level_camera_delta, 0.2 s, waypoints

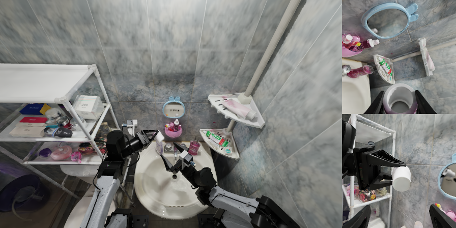R 2 559 320, -70 -34 62, 68 -6 73, 82. L -67 517 380, 76 11 64, 31 -93 -21, 42. Camera 867, 1 71 71, 100 -2 0

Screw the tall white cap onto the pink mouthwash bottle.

R500497500500500500501 L500502501499500500458
